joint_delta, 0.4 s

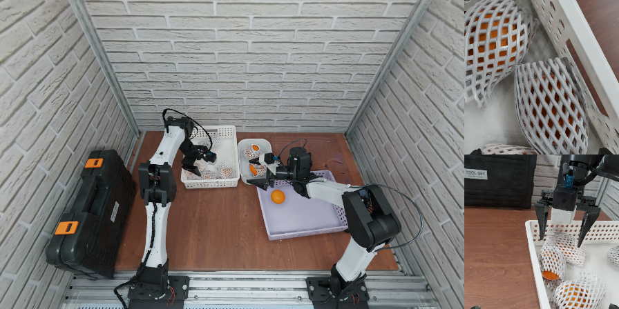R joints 21 102 56 27 -58 -24, 363 -16 187, 16 97 -17, 98 -14 13, 80. L joints -6 139 134 -89 24 109, 445 189 99, -10 -40 -91, -92 39 -7, 76. Camera -130 58 897, 63 0 -78, 1 -100 0

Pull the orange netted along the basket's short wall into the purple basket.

R500500500500500500501 L489541481513468454501
